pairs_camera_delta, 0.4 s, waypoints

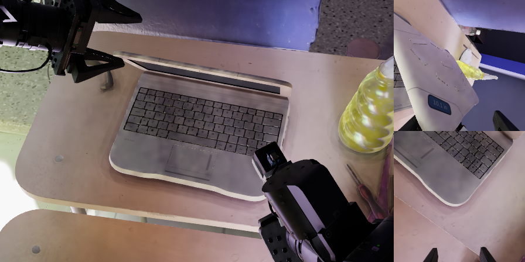R 121 114 704, -12 -7 99, 89 -45 8, 44. L -101 -126 727, 85 5 53, 40 -72 -57, 73. Camera 706, -1 -59 -80

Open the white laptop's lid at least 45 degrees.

R: position x=-1 y=-3 z=-2 rotation rx=+0.4 ry=-0.3 rz=+0.2 grip=+1 | L: position x=+0 y=+0 z=-4 rotation rx=+0.4 ry=-0.3 rz=+0.2 grip=-1
